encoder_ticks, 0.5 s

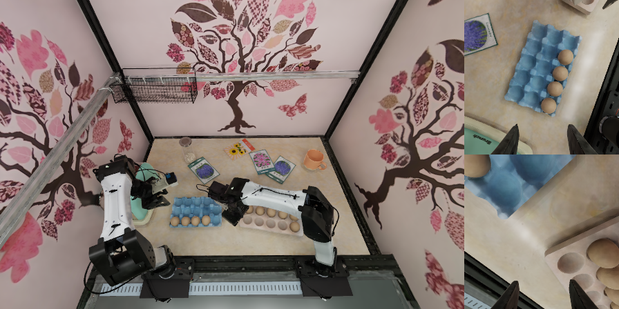R joints 63 113 94 -69 3 13, 175 32 104, 4 -1 -100, 78 -63 4, 49. L joints 23 76 75 -91 29 93, 209 307 219, 17 -44 -88, -93 -36 1, 50. Camera -131 43 888, 64 0 -77, -1 -100 -1
2769,3339,3114,1261,2078,2191,49,2315,2908,2900,1017,2375,3104,50

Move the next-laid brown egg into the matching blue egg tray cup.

2688,3125,2861,1331,2062,2084,49,2315,2908,2900,1017,2375,3104,49
